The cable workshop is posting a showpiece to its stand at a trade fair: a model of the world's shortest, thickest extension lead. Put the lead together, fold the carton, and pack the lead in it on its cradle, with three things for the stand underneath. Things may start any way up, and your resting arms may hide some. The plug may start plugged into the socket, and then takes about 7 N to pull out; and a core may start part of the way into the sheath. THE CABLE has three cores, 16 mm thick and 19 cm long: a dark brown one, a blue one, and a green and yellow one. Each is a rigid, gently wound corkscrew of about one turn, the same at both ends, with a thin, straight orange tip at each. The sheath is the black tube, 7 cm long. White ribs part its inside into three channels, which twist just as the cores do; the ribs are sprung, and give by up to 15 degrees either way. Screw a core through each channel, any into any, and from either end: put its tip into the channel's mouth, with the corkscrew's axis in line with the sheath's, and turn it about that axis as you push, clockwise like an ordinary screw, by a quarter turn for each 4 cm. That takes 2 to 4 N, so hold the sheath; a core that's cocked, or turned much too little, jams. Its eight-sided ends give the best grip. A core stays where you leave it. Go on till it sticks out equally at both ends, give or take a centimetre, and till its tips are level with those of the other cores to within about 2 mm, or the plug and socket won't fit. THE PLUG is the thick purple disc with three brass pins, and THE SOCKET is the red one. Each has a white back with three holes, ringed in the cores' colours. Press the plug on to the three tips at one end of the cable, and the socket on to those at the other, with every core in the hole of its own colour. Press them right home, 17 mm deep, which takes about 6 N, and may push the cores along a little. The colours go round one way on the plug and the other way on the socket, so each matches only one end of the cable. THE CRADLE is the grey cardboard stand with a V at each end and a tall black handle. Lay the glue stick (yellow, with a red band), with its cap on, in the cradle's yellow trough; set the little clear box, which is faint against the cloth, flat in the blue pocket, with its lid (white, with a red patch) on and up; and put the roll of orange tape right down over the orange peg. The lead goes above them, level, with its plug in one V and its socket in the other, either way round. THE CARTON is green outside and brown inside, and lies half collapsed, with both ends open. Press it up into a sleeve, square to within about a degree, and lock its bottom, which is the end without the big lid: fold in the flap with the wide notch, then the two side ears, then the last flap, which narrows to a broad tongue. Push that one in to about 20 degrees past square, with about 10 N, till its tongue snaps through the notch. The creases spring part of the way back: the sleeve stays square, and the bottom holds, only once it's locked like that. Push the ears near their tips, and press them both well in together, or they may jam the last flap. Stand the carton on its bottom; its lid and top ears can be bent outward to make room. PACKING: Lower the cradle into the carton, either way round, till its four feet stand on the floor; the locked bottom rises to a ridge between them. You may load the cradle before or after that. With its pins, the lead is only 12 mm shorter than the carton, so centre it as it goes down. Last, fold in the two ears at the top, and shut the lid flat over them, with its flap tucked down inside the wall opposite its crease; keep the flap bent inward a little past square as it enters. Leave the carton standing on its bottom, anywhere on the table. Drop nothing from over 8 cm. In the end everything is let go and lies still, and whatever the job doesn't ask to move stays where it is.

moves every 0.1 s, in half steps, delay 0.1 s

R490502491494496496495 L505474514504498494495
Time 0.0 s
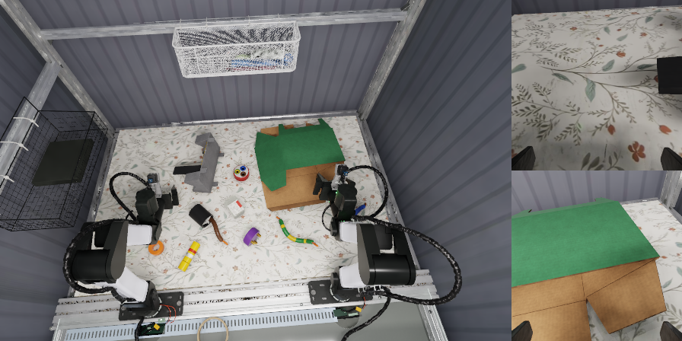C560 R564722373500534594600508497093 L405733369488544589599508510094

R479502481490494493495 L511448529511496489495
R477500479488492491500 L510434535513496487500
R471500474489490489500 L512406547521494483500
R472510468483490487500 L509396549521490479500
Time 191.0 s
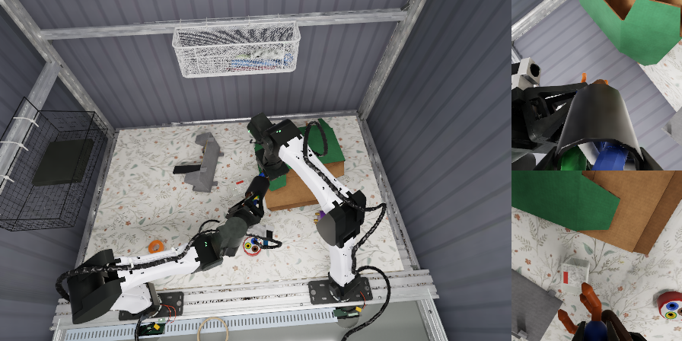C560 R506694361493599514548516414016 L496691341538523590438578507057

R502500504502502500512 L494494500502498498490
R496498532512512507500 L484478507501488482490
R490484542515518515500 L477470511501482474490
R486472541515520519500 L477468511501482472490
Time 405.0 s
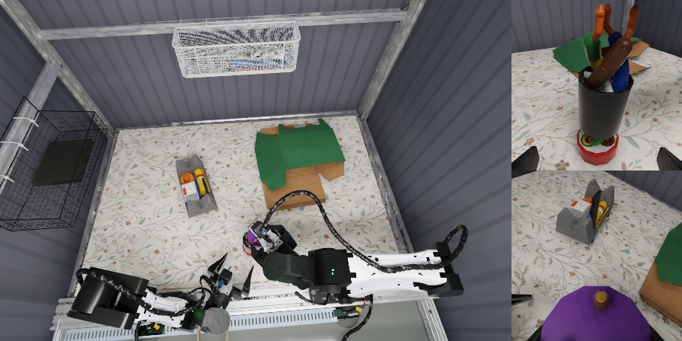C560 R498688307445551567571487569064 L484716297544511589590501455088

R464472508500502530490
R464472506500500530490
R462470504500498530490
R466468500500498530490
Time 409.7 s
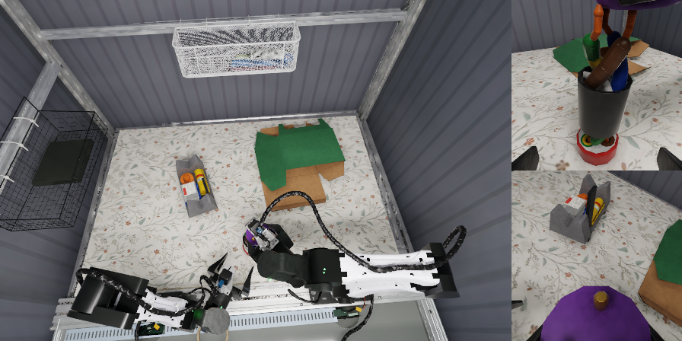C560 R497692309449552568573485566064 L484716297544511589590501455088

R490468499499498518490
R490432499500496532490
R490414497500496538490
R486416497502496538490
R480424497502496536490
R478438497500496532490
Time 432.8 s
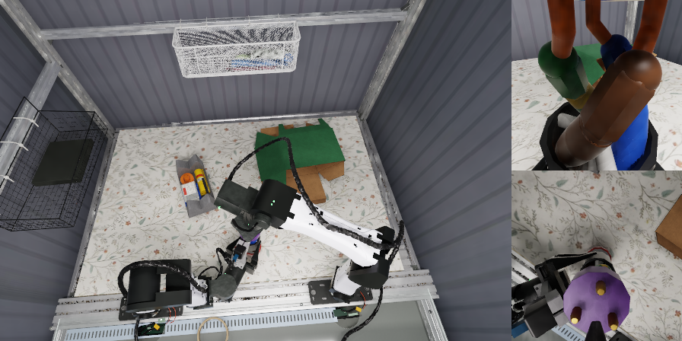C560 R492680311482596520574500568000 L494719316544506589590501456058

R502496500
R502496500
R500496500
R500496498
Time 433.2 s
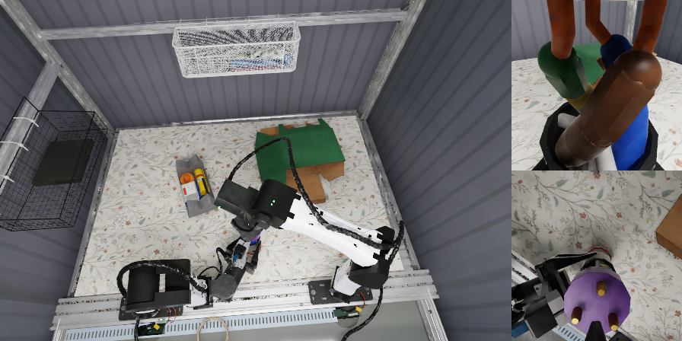C560 R492680311482596520574500568000 L494719315544507589589501455058

R500496498
R500496500
R502496500
R502496500
R502496500
R502496500
R500496500
R500496500
R502502500500502500500
R502508498498502498500
R500516498496502496500
R500524498492502494500
R498530498492502494500
R498534500490502493500
R496534500492502492500
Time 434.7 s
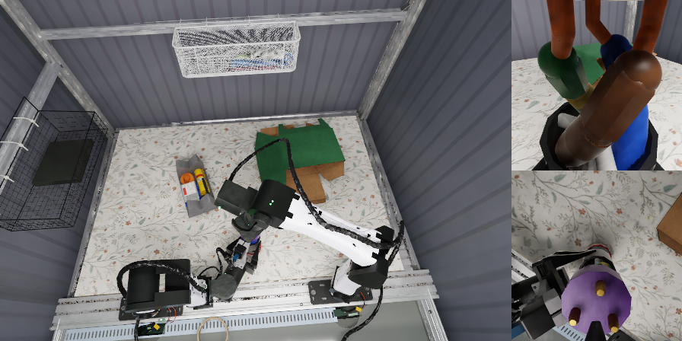C560 R493683311484597518574500567000 L494719315544507589589501455058

R492530502492502494500
R490528503494500496500
R490528503
R492528502
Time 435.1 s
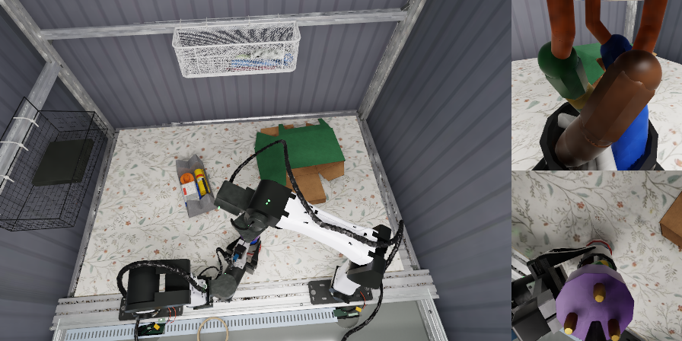C560 R494685311486598515574500567000 L494719315544507589589501455058

R492526502496500496500
R496528500496500494500
R496530498496498494500
R500540496495498490500
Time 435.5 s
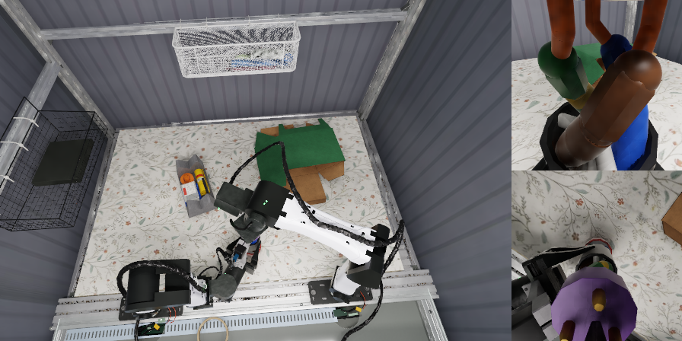C560 R494688310488598514574499567000 L494719315544507589589501455058

R502544494493500488500
R502542494493500488500
R506542492491500485500
R509544490489500483500
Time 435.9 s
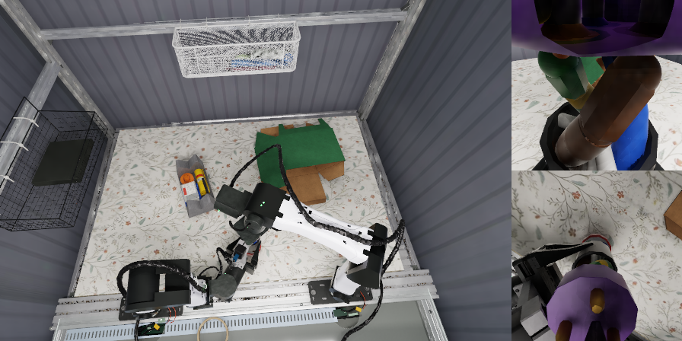C560 R494690310490599513574499567000 L494719315545507589589501455058

R513550489487500479500
R515550489487500477500 L500494500500494496490
R517552489487500477500 L500488502500486494490
R517552489487500477500 L500482504500476492490
R515552489487500477500 L498478506501468488490
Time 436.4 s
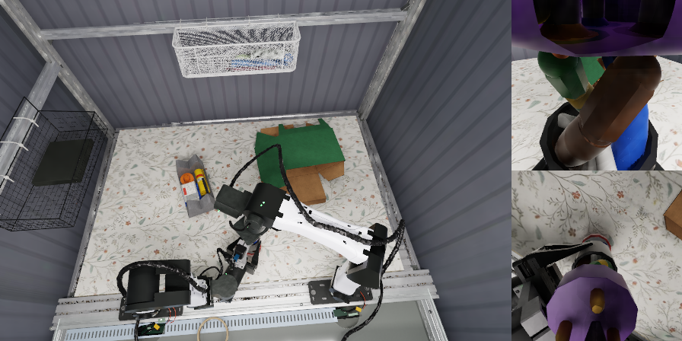C560 R495690310490599513574498567000 L494719316541507591591502459058

R515552487487500477500 L498476506501464486490
R513552487487500477500 L496474506501460484490
R513552489487500479500 L494474506501462484490
R509552486487500479500 L492474506501464484490
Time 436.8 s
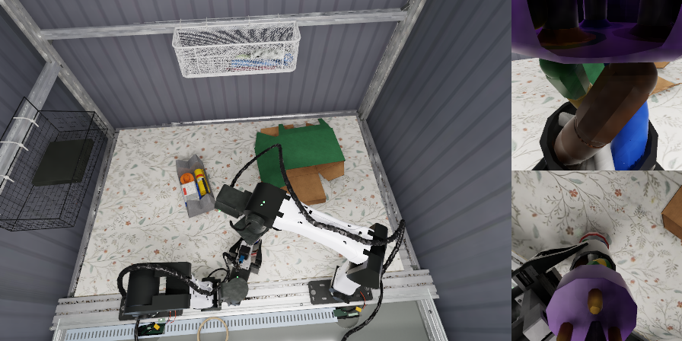C560 R496690310492599513574497567000 L494719316528508596596503472058

R507552486487500481500 L492474506503472482490
R507552486487500481500 L492476504503480482490
R507552486487500481500 L494478504503490484490
R507552486487500481500 L494482502503496488490
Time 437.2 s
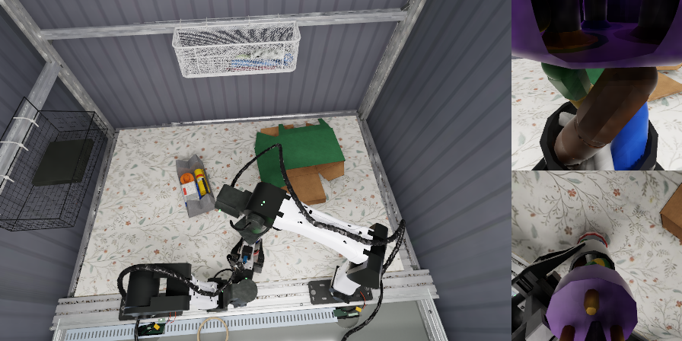C560 R496690310492599513574497567000 L494719316522508597597503478058

R505550486487500481500 L494488502503500490490
R505548486487500483500 L494492502502504492490
R498538492491500489500 L494494502502504492490
R494530496494500494500 L496494500502502494490
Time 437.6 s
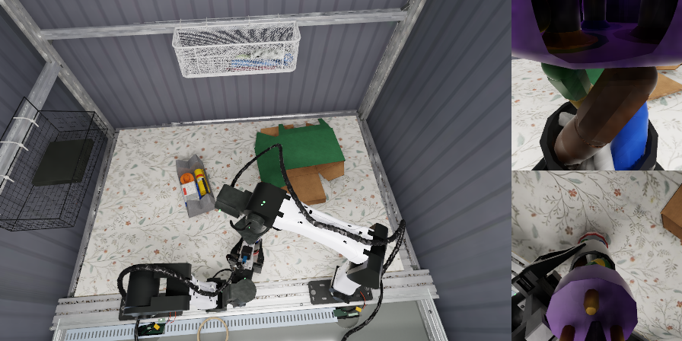C560 R495690310491599513574498567000 L494719316524508597597503475058

R492528498496500494500 L496494500502500494490
R492522500498500496500 L496494500502500494490
R488516501500500498500 L496494502502500494490
R486512501500500502500 L496494502502498494490
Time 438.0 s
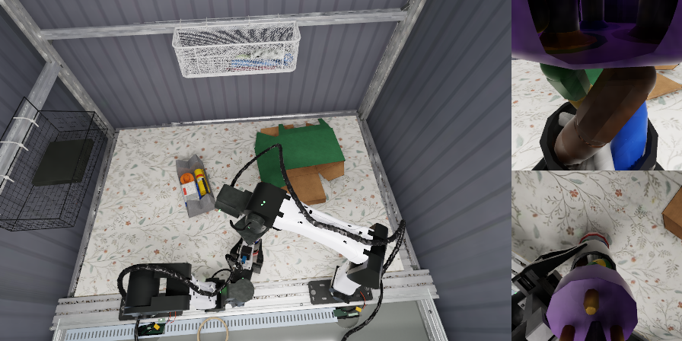C560 R495690310491599513574498567000 L494719316525508596597504474058

R484506503502500504500 L496494502500498492490
R482506503 L496494500500498492490
R482502503502500506500 L496494500500498492490
R486500503502500506500 L496494500500498494490
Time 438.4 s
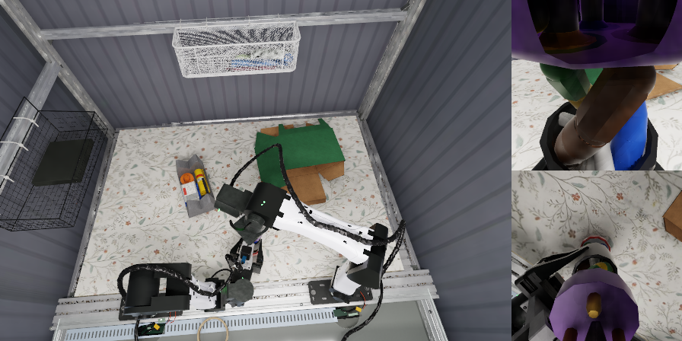C560 R494690311489598514574499567000 L494719316525508596597504474058

R488500501 L496494502500498494490
R490500501 L496494502500498494490
R492502500 L496494502500498494490
R492502500 L496494500500498492490
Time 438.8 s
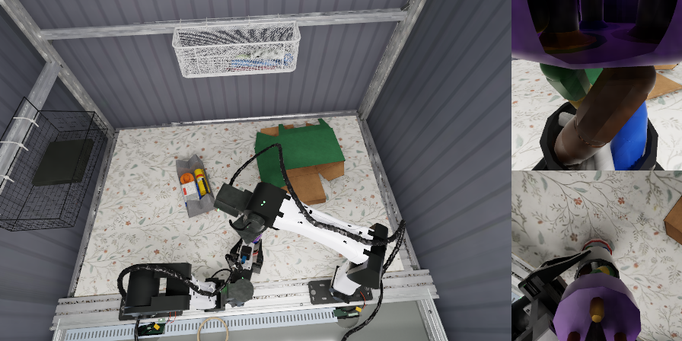C560 R493690311488598514574500567000 L494719316525508596597504474058

R494502500 L496494500500498494490
R494502500 L496494500500498494490
R494502498 L496494502500498494490
R494502498 L496494502502498494490
R494502500 L496494502502498494490
R494502500 L496494500500498494490
R494502498 L498494500500498492490
R494502498 L498494500500498492490
R494502500 L496494502500498492490
R500510496498500496500 L498496500500498496490
R506518494494500492500 L498496500500500498490
R513530489493500486500 L498496500
R519540485489500481500 L498494502
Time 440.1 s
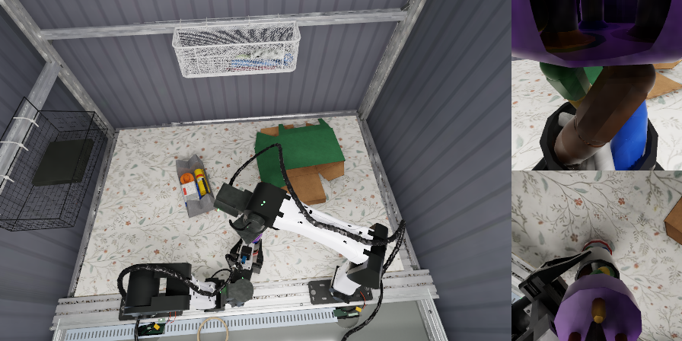C560 R493690311488598514574500567000 L494719316526508596596504474058

R521546483487500477500 L498488502500494492490
R527554479483500473500 L498482502501490488490
R529556479483500471500 L498472502501482484490
R531560478482500469500 L496462504503474480490
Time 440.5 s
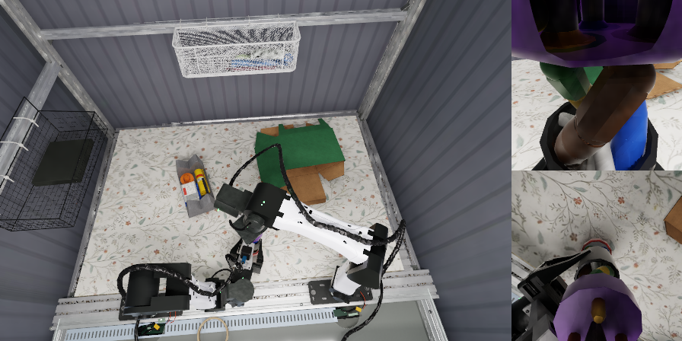C560 R493690311488598514574499567000 L494719316524508597597504476058

R529560477482500469500 L494458504503468478490
R527558477482500469500 L490452503505466476490
R525558477481500471500 L488452503507466476490
R525558477481500471500 L486450503507468476490
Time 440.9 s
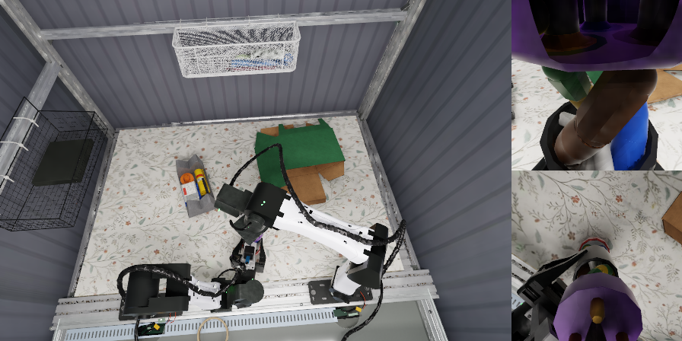C560 R494690311489598514574498567000 L494719316515508599599505485058

R523558479481500471500 L486450503507472476490
R523558479483500473500 L488452503507476474490
R521558477481500473500 L488462503507486480490
R521558477481498473500 L492472502507492484490
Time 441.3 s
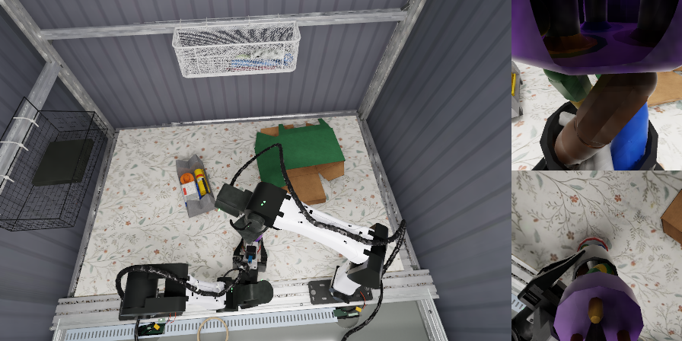C560 R494690311490598514574498567000 L494718316510509599599505489058

R519552479483498475500 L492480502505498490490
R515546483487498479500 L494490502504500494490
R509536486491500485500 L492492502504500494490
R505528490493500490500 L494494500502498496490
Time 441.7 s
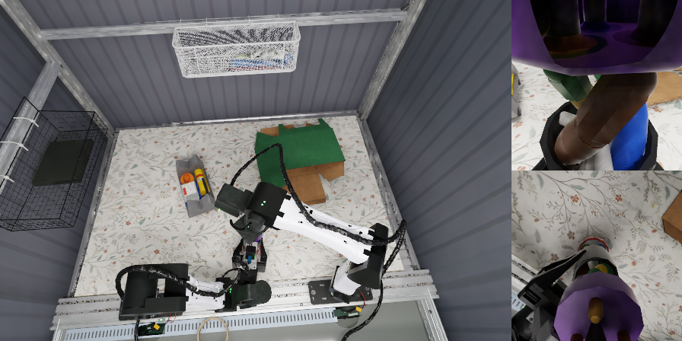C560 R494690311489598514574499567000 L494718316513509599599505487058

R502526492495500490500 L494494500
R502522494496500492500 L494494502502496496490
R498516496496500494500 L492494502502496496490
R496512498498500498500 L492494502502496496490
R494506500500500500500 L494494500502496496490
R492506498 L494494502502496496490
R490502499500500502500 L494494502502496496490
R488498499502500504500 L492494502502496496490
R490498501 L494496500502496496490
R488498499 L494494500502496496490
R490498501 L494494500502496496490
R490498501 L492494502502496496490
R490498501 L492494502502496496490
R488498499 L492494502502496496490
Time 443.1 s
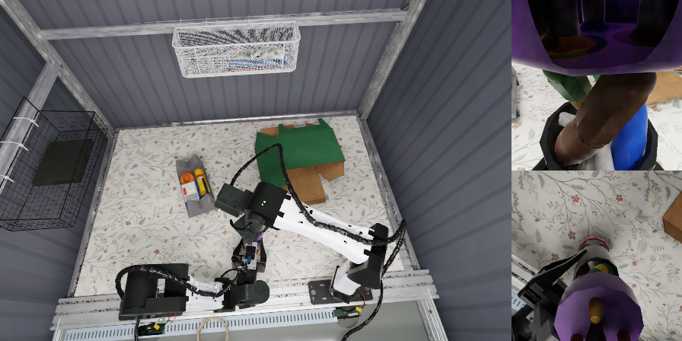C560 R494690311489598514574499567000 L494718316513509599599506486058

R490498499 L494494500502496496490
R492500500 L494496502502496496490
R492500500 L494496502502496496490
R492500500 L494494502502496496490
R492500500 L494494500502496496490
R494500500 L494494500502496496490
R494500498 L494494502502496496490
R494500498 L492496502502496496490
R494500498 L494494502502496496490
R494500500 L494494500502496496490
R494500500 L494496500502496496490
R494500500 L494494500502496496490
R494500500 L492494502502496496490
R496500500 L492496502502496496490
L494494502502496496490
L494494502502496496490
L494496502502496496490
L494494500502496496490
R498480498500500502530 L494494500
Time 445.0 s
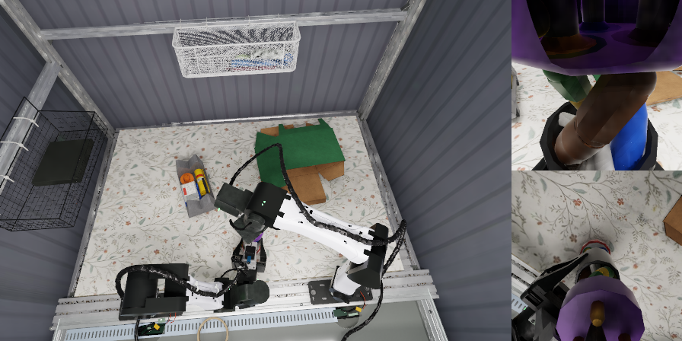C560 R493690311488598514574499567000 L494718316513509599599505486058

R500462496502500504530 L494494500
R509442513511498513520 L494494502502496496490
R525436527519496517500 L494496502502496496490
R542450544527492523500 L494496502502496496490
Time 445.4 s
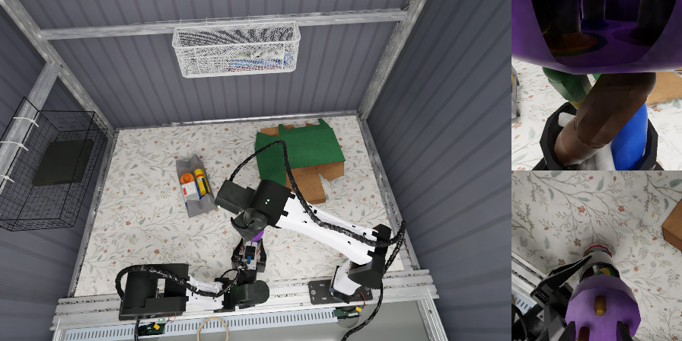C560 R493685312482597517574502568030 L494718316513509599599505486058

R551460563534488530500 L494494502502496496490
R548476573538484532500 L494494502502496496490
R530482576540478534500 L494494500
R506492580540474538500 L498472500502496494490
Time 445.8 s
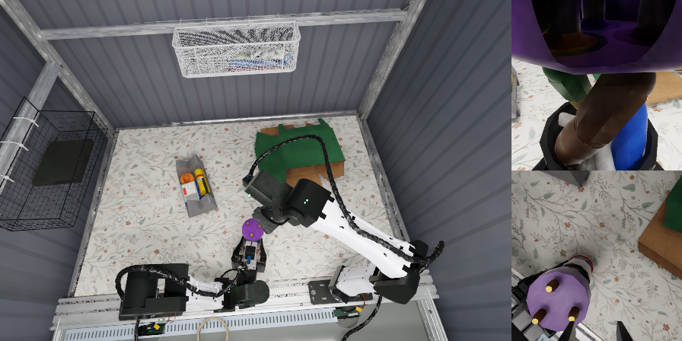C560 R505681321469590531572501569030 L494718316513509599599505486058

R490500584540472540500 L502448500502496492490
R478504585540470542500 L500426506501496490490
R467502586542468544500 L500406508499498484490
R464494580542468542500 L495406514493496480490
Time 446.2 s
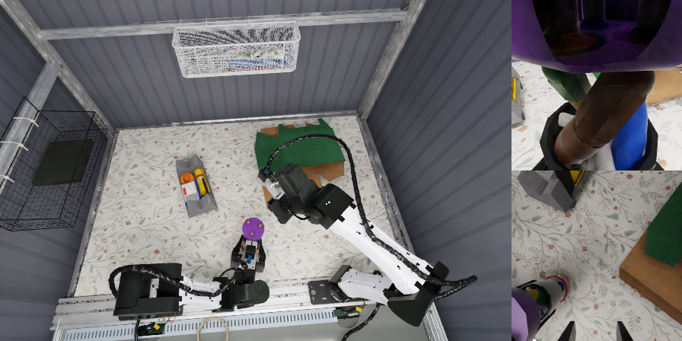C560 R509688332454580539567502575030 L493714316514511598598509485058

R462486572542470542500 L489420519489494477490
R463474556536474536500 L476440531483494479490
R468470544532478530500 L466456536477494481490
R470464528525482523500 L456458544469494478490
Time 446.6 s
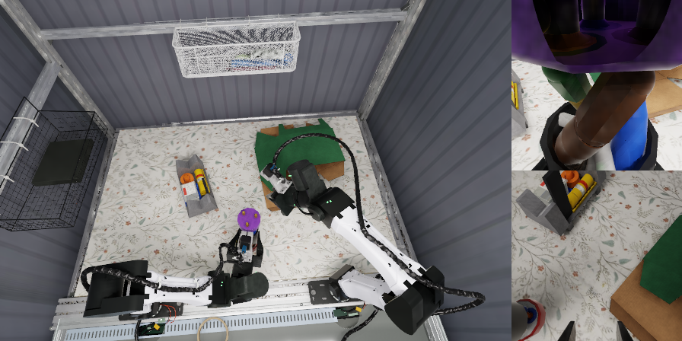C560 R507692341440568543560502580030 L489707319514519597599503485058

R477468519519486517500 L451450550463494472490
R481474511513490513500 L447442553458494468490
R486480507510494509500 L447440553456496466490
R490484507508496506500 L470450534469498472490
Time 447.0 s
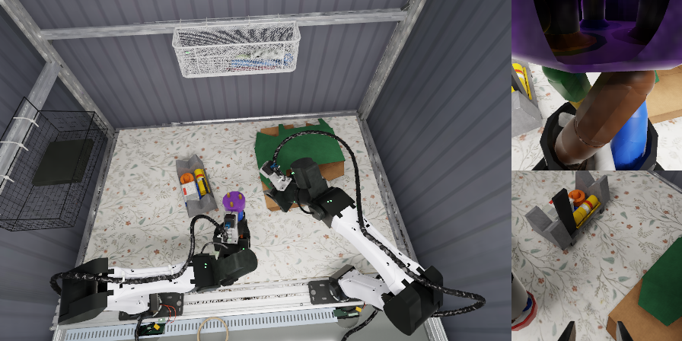C560 R505690343436563543556501583030 L479703328512539591599493490058

R492486506508496506500 L474452533469500474490
R492486506508496506500 L474450537467502474490
R492486506508496506500 L465438548464502470490
R492486506508496506500 L459420556466498466490
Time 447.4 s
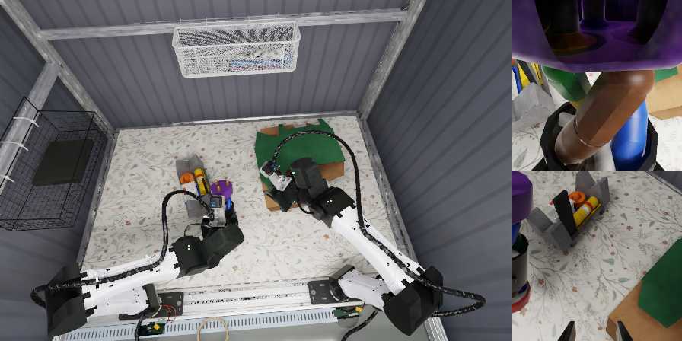C560 R505689343435563543556501583030 L470703333512559580599487495058

R492486506508496506500 L467428554466502466490
R494488506506498504500 L477444553464506470490
R494488504506498504500 L477454551462508470490
R496490504504498504500 L479460553462510470490
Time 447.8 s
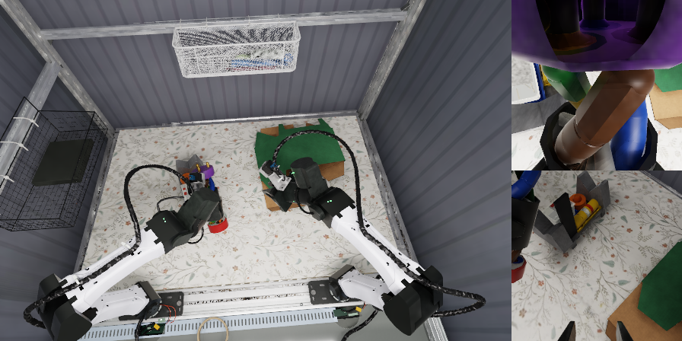C560 R505689343435562544556500583030 L459698341515575565597476506058

R496490504504498504500 L479464555462510468490
R496490504504498504500 L477464557464512468490
R496490504504498504500 L477464559464512466490
R496490504504498504500 L477466561466512466490
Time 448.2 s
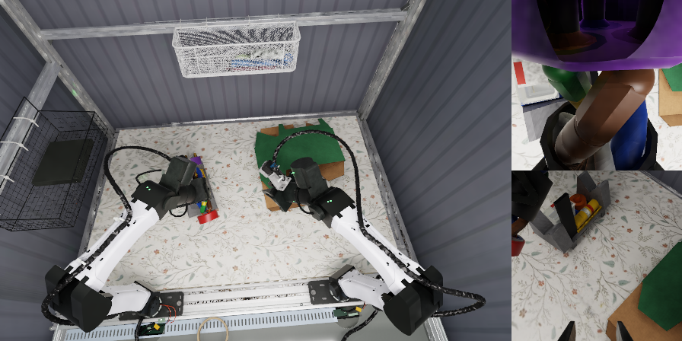C560 R505689343434562543555500583030 L450699349522588543593468517058

R496490504 L477470557466512468490
R498492504 L477474551468512468490
R498496502 L492474534479512475490
L497474524483512475490
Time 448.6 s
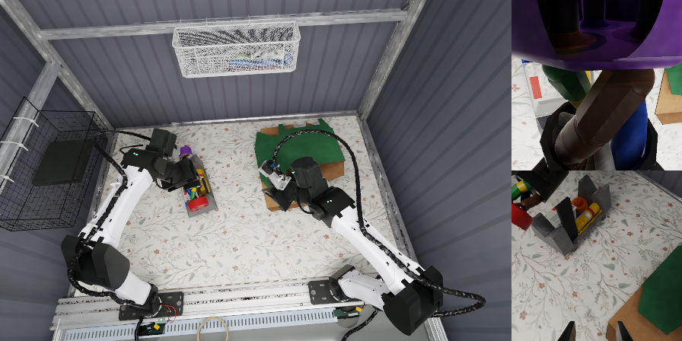C560 R504688343433560544555500584030 L442699359531592525590463525058

L499472518485510477490
L499470524487508477490
L499474522493506482490
L501478516493504484490
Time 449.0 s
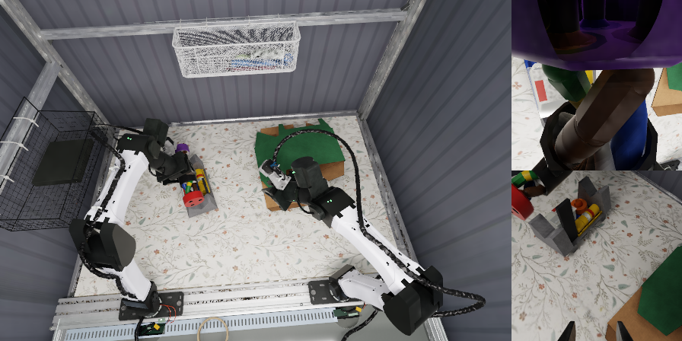C560 R504688344433560544555500584030 L439699361536592515588461527058

L505478512493504484490
L505476516493504482490
L501478518495502484490
L501480514495502484490
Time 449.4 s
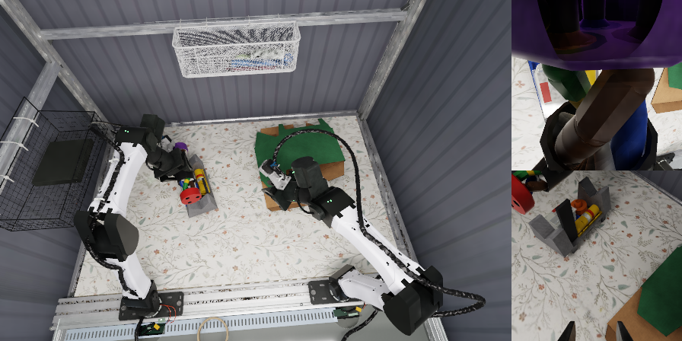C560 R504688344433560544555500584030 L437699363538592509587461529058

L503480512495502484490
L510478509497502484490
L512478507501502486490
R500502500500502498500 L514480503503502488490
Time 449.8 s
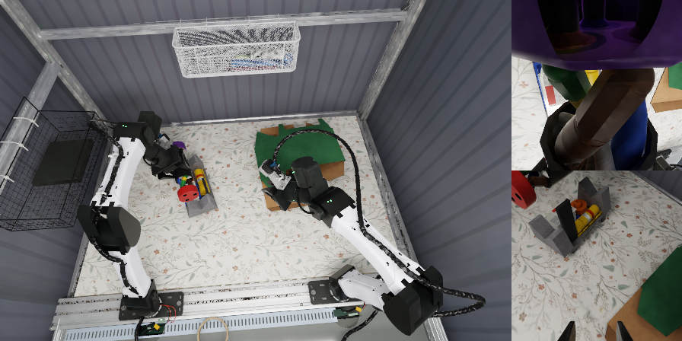C560 R504688344433560544555500584030 L436699364539592506587461531058

R502506500498502496500 L514482503503502490490
R502506500 L514482503505502490490
R502506502 L514482505505502490490
R502506502 L514482505505502490490
R502506502 L514480505505502490490
R502504500 L514482505505500490490
R502506500 L514482505505500490490
R502504502 L514482505505500490490
R502504502 L514482505505500490490
R502504502 L514482505505500490490
R504504502 L514482505505500490490
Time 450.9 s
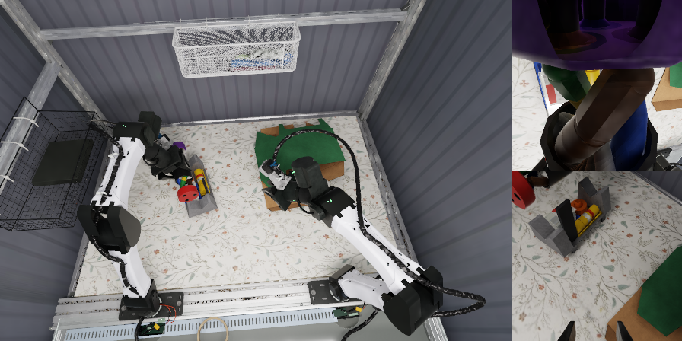C560 R504688344433560544555500584030 L436699364539592506587461530058

R504504502 L512482505505500490490
R504504502 L508484504504500492490
R502504502 L504486504
R502506502 L502488504
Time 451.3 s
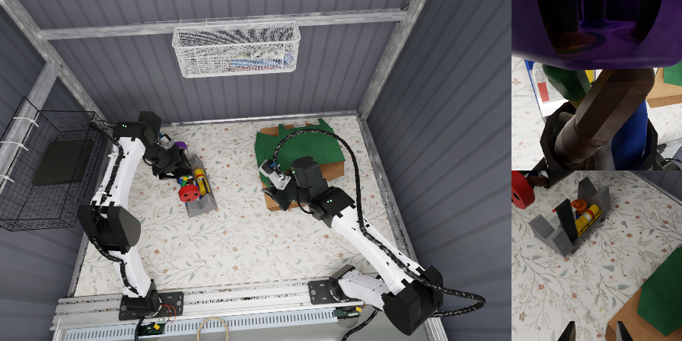C560 R504688344433560544555500584030 L437698364543590505585458530058

R502504502 L500488504
R504504502 L500488506
R504504502 L500488504
R504504502 L500488504
R502504502 L500488504
R502504502 L500488504
R502504502 L500488504
R504504502 L500490504
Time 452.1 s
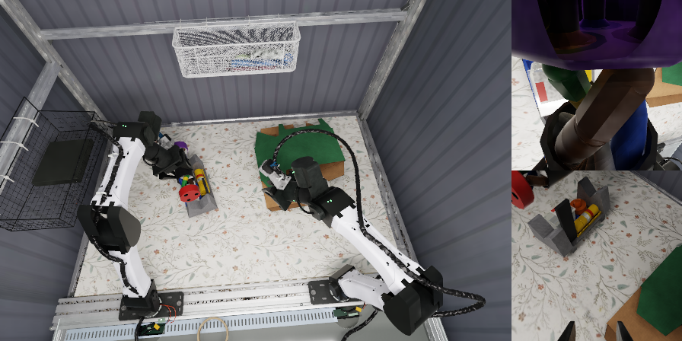C560 R504688344433560544555500583030 L438698364543590506585457530058

R502504502 L498492504
L498494502
L498494502
L498494502
L498494502
L498496500
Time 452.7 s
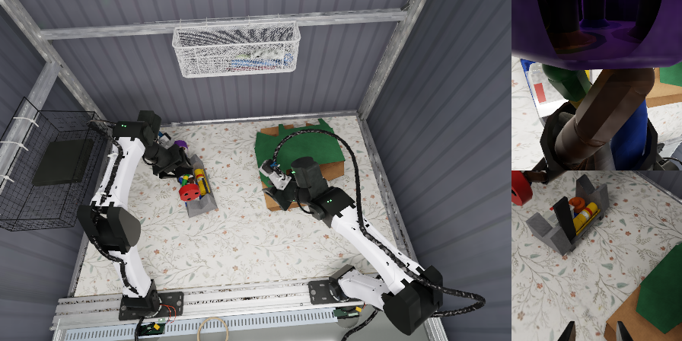C560 R505689344434561544556500583030 L438697364543590507585457529058

L498496500
R500494502 L498496500
R500492502 L498496500
R500494502 L498496500
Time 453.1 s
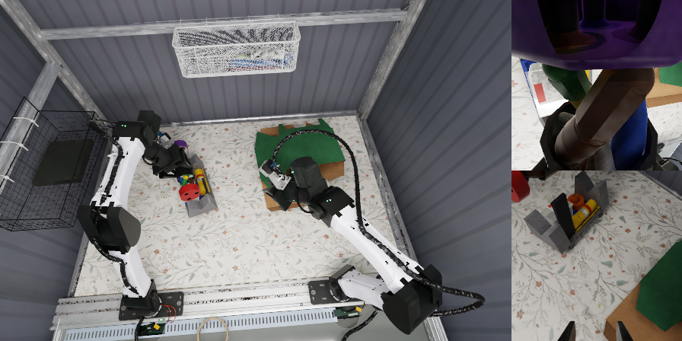C560 R505689344435562544556500583030 L438697364543590507585457529058

R500496500 L498496500
L498496500
L498496500
R498496500
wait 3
L502510500502500502490
L506522502504500502490
L508540502
L508558500
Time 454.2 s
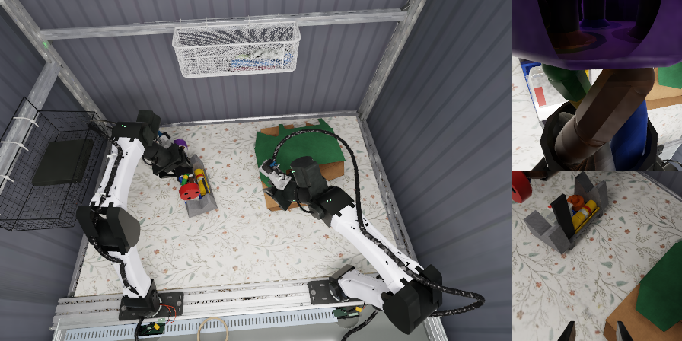C560 R505689344435562544556499583030 L438698365544590509585456529058

L508562502
L508558506
L508540506
L510532507
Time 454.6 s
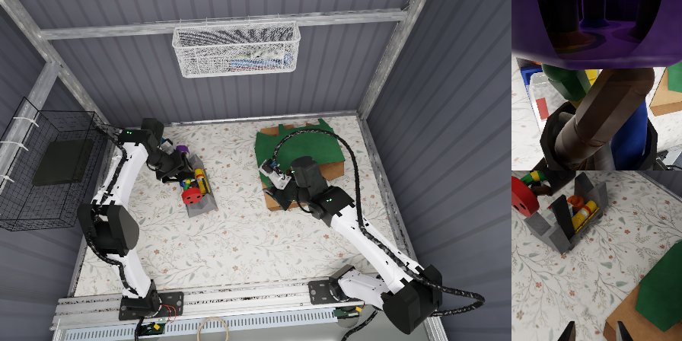C560 R505689344435562545556499583030 L438706365544590508585456530058

L508530502
L508532498
L506532494
L506524494
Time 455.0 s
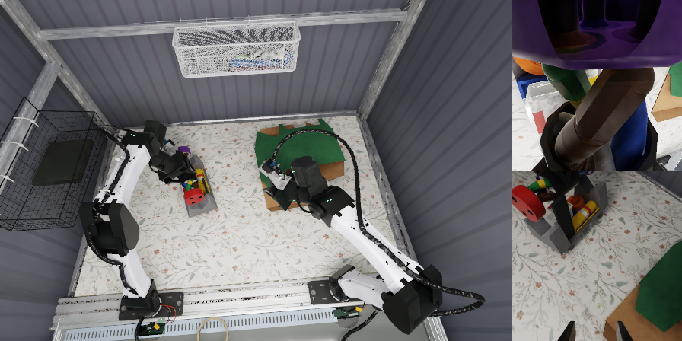C560 R505689344435562545556499583030 L438710366544590509585456530058

L506524496
L506524496
L506524494
L504520492
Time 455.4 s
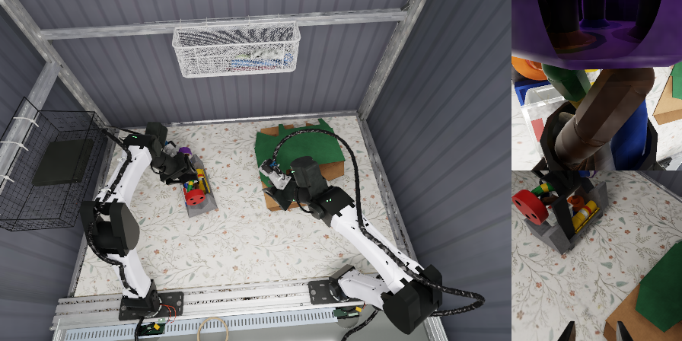C560 R505689344435562544556499583030 L439711367544589510584455530058

L504516492
L505516490
L505518488494502502490
L503518488494502502490
